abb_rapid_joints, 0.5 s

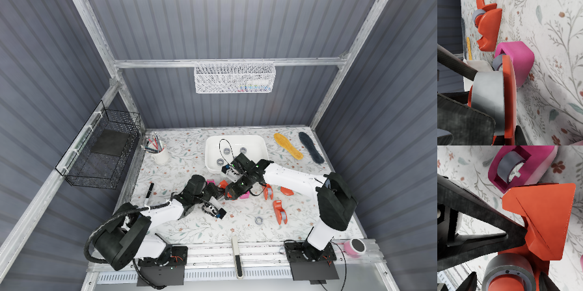R joints 46 99 71 -42 -23 12, 219 15 110, -8 50 -86, 59 -68 -44, 54. L joints -36 77 25 19 23 104, 243 49 93, 38 -76 -53, -26 46 -85, 9. Camera -121 66 886, 63 0 -77, -2 -100 -1
T_ROB_R: MoveAbsJ [45.6,99.2,70.7,-41.9,-22.8,12.0], vmax, fine, tool0;
T_ROB_R: g_MoveTo 53.7;
T_ROB_L: MoveAbsJ [-35.6,76.7,25.1,18.6,23.1,103.9], vmax, fine, tool0;
T_ROB_L: g_MoveTo 9.3;

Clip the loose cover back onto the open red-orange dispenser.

T_ROB_R: MoveAbsJ [42.1,96.6,74.2,-50.5,-22.5,9.1], vmax, fine, tool0;
T_ROB_R: g_MoveTo 54.0;
T_ROB_L: MoveAbsJ [-35.6,76.7,25.1,18.4,23.2,103.9], vmax, fine, tool0;
T_ROB_L: g_MoveTo 0.0;
